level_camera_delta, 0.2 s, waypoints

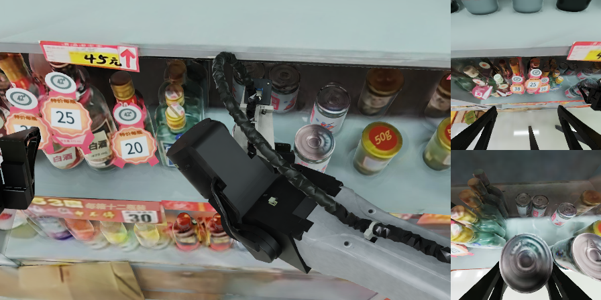R 34 579 310, 6 65 76, 100 1 -9, 51. L -235 412 235, 6 54 84, 100 1 -8, 93. Camera 718, 0 88 47, 100 0 0

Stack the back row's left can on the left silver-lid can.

R499511500497500496459 L500500500
